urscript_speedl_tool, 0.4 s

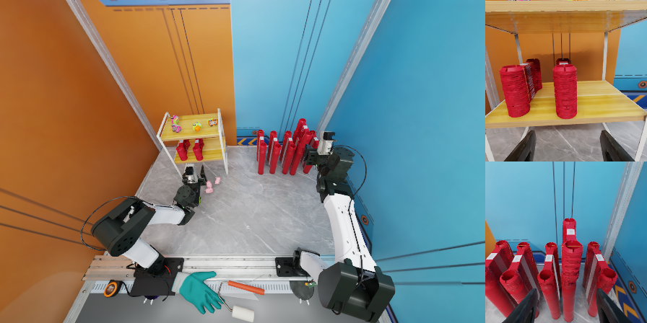R 307 449 459, 3 16 99, 100 -2 -2, 56. L -239 593 453, -7 -12 99, 100 1 8, 58. Camera 794, 0 77 64, 100 0 0

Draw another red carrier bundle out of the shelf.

speedl(in_tool([0.012, -0.011, -0.003, 0.00, -0.01, 0.00]), a=5) # right
rq_move(99) # right
speedl(in_tool([0.000, 0.000, 0.000, 0.00, 0.00, 0.00]), a=5) # left
rq_move(94) # left
